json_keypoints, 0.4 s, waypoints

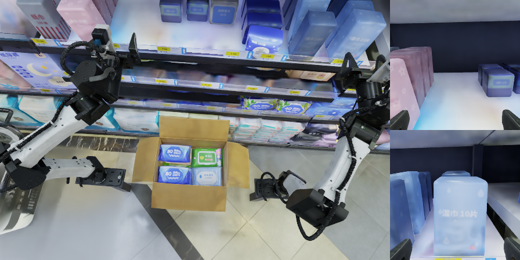R 328 -502 487, 99 0 16, 0 -100 -2, 93. L 339 237 499, 98 0 18, 0 -100 -2, 93. Camera -149 -21 966, 39 1 -92, 7 -100 2
{"right": {"points": [209.4, -502.0, 467.7, 327.8, -446.1, 488.8, 327.8, -558.8, 486.1]}, "left": {"points": [221.5, 237.3, 476.7, 339.4, 180.0, 497.7, 339.5, 293.4, 499.8]}}

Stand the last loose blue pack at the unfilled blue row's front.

{"right": {"points": [205.8, -503.0, 471.9, 324.2, -447.3, 493.9, 323.5, -560.9, 492.3]}, "left": {"points": [221.5, 237.3, 476.8, 339.3, 179.7, 497.8, 339.5, 293.6, 499.9]}}
